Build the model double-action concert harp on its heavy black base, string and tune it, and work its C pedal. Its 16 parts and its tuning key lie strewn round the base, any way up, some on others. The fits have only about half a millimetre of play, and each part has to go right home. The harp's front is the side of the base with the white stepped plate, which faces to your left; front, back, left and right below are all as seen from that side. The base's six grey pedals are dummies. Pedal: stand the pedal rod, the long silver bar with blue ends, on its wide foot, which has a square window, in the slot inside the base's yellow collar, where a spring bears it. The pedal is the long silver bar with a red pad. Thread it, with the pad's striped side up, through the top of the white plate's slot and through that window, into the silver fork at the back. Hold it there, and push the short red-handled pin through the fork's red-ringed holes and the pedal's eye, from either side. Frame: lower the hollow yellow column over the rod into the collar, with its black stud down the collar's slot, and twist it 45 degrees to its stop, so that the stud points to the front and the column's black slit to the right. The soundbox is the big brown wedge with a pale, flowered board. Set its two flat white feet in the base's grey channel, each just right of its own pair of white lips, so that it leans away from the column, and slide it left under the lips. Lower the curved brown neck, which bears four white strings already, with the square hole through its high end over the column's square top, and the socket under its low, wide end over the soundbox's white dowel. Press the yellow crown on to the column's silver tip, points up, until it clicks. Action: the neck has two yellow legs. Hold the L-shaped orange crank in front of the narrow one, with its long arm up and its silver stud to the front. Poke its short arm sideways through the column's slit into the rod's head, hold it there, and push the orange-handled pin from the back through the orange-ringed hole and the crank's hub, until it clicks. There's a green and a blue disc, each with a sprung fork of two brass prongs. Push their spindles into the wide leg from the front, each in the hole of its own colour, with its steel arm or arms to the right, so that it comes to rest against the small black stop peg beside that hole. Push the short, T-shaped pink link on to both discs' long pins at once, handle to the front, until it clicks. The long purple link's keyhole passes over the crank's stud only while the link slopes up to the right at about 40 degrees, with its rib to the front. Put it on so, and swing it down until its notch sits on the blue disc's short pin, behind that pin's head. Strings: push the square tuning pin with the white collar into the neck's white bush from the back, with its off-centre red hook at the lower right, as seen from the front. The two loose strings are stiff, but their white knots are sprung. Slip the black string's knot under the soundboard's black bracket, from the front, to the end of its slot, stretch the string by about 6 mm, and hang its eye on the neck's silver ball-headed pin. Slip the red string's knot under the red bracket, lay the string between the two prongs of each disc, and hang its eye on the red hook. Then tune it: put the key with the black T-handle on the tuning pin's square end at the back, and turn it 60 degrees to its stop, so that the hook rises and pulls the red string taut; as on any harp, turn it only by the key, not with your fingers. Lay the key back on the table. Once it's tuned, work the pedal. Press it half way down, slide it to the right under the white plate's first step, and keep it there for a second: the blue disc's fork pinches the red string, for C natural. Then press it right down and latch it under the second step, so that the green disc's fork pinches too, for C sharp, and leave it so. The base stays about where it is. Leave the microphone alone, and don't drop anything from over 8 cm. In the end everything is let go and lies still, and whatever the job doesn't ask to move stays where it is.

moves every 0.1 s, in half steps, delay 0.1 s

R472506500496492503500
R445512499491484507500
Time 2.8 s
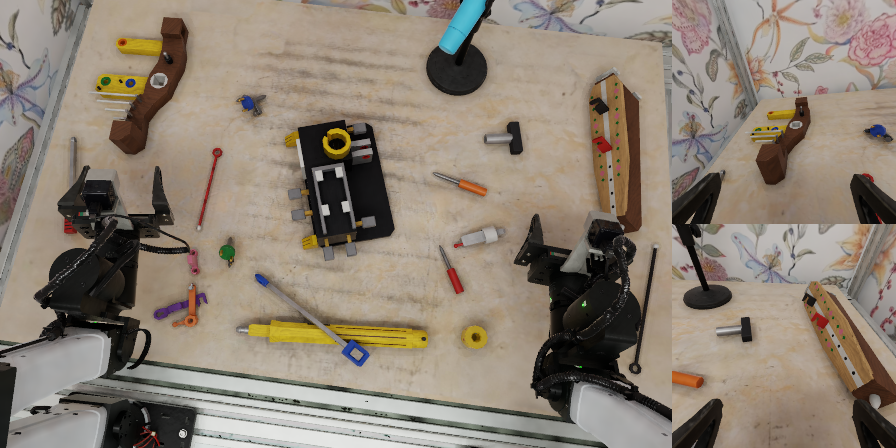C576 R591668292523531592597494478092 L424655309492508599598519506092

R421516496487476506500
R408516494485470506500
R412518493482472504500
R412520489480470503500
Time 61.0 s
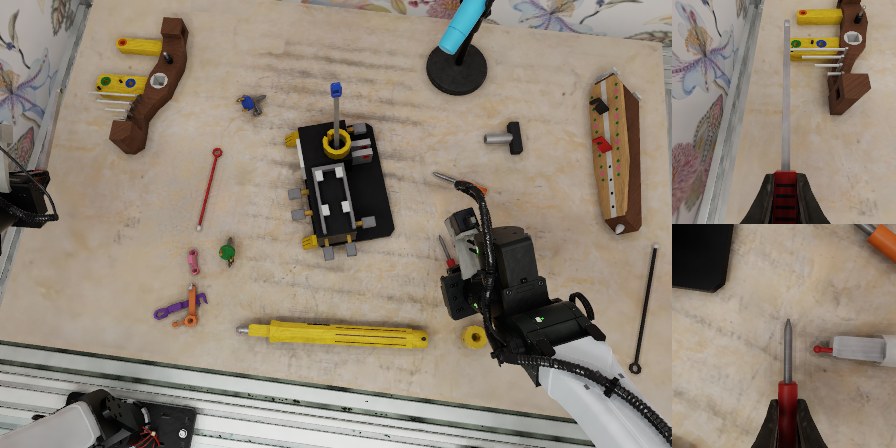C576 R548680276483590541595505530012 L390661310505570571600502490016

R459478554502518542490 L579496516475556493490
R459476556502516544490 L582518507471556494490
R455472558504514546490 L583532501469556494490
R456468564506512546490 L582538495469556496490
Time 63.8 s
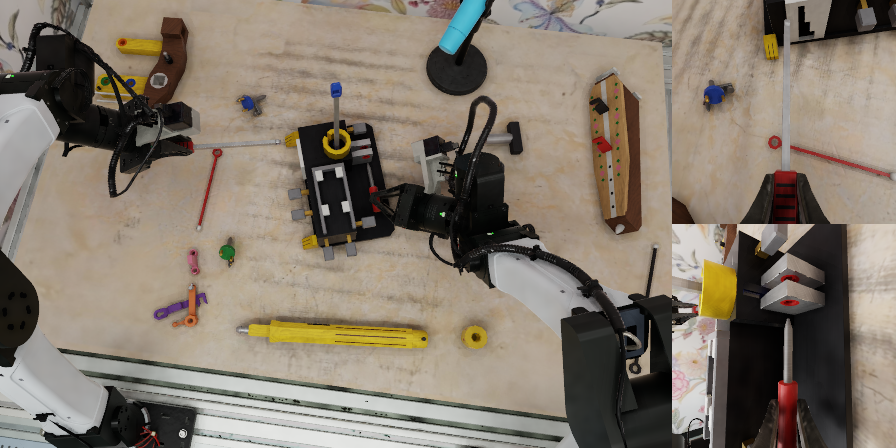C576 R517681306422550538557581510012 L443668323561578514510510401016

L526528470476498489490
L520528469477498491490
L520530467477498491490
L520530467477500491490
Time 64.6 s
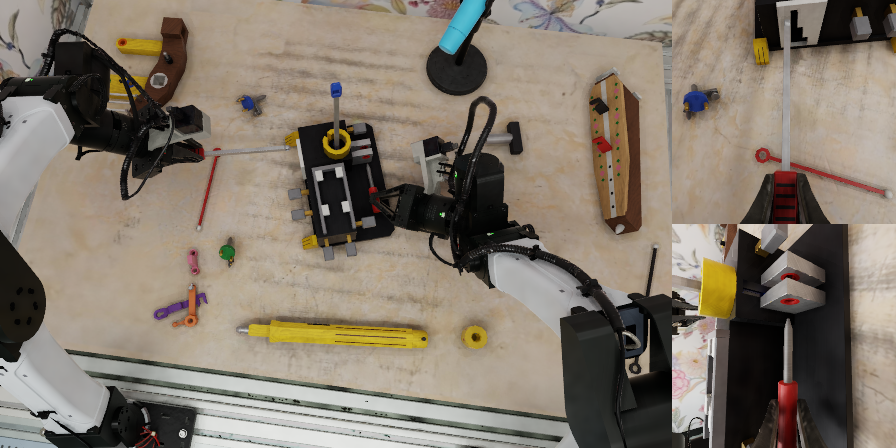C576 R517681306422550537557581510012 L446672321563577509511503401016

L503498494
hold
hold
hold
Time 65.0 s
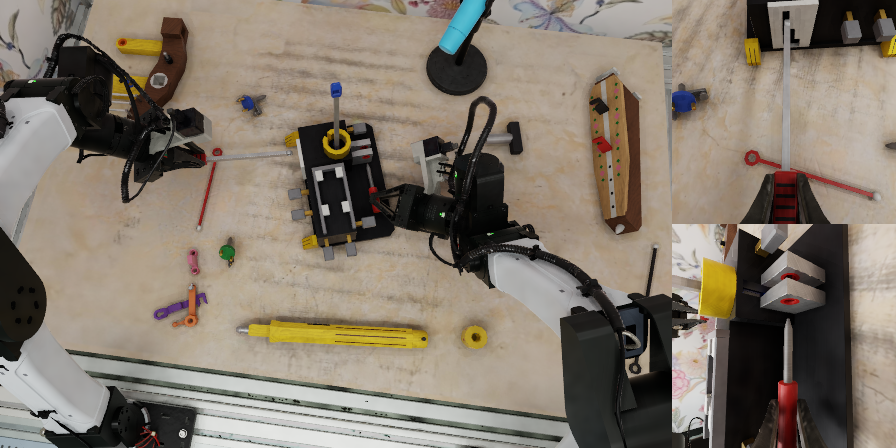C576 R517681306422550537557581510012 L447672319564577507511500401016

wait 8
L502500502501498504490
L504500501
L506500501499496506490
L504502503501496506490
L504502503501496506490
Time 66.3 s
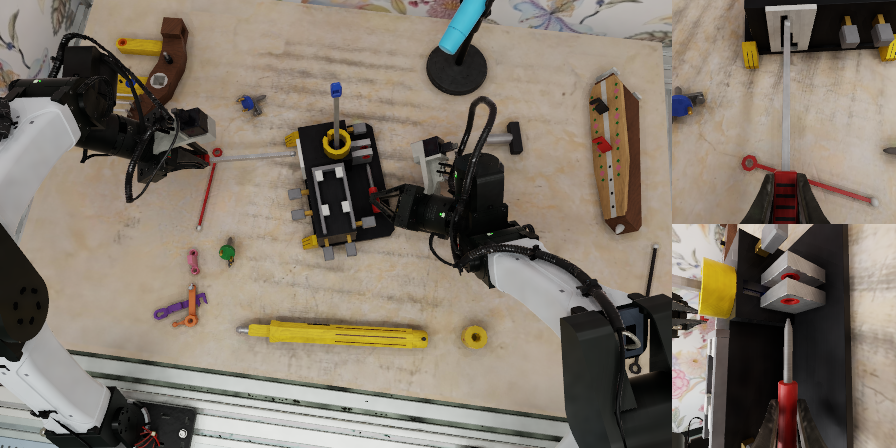C576 R517681306422550537557581510012 L449672319564577506511498401016

L499502504503498506490
L496502503503498506490
L496502503
L496500501
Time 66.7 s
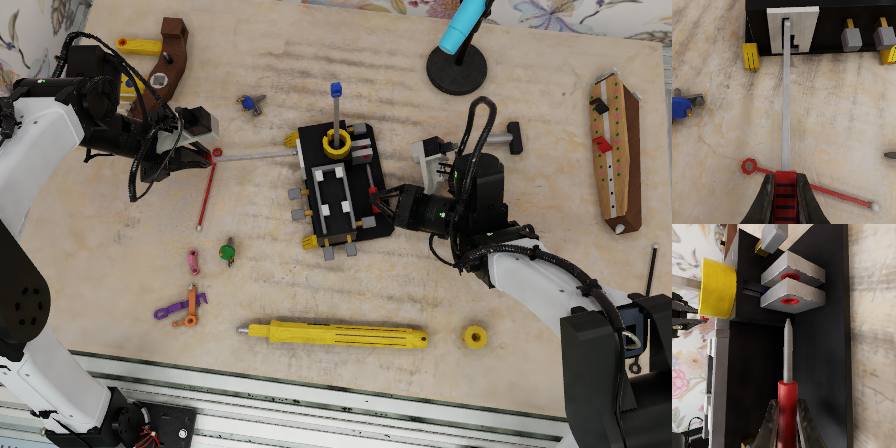C576 R517681306422550537557581510012 L449672319564577506512498401016

L494502501
L494502501
L494500501
L496498501
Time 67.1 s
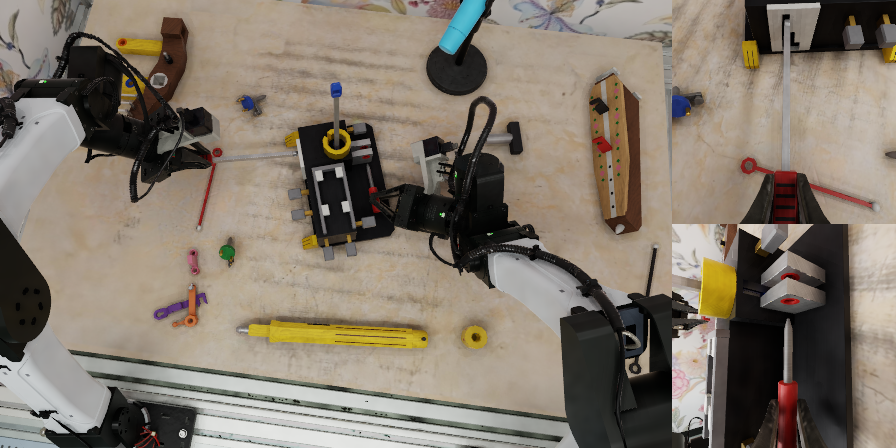C576 R517681306422550537557581510012 L449673319563578506512498401016

L498494500
L498494500
L500492500
L500492502
